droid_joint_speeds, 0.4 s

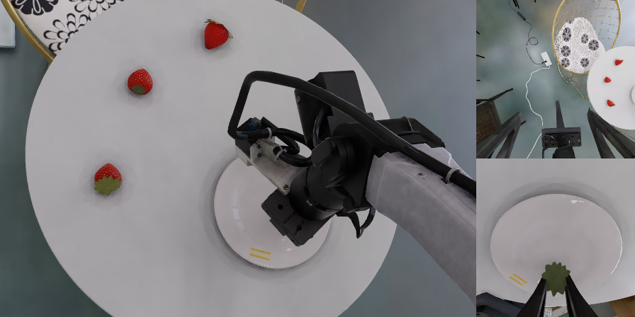R joints 27 91 48 -48 1 -33, 218 -199 25, 0 0 -100, 87 -50 1, 22. L joints 11 76 99 -85 7 12, 269 345 320, 49 -2 -87, -3 -100 0, 92. Camera -14 -7 700, 38 -15 -91, 27 -93 26

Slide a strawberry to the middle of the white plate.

[-0.01, -0.05, 0.02, -0.03, -0.01, 0.00, 0.67, 0.00, 0.00, 0.00, 0.00, 0.00, 0.00, 0.00]
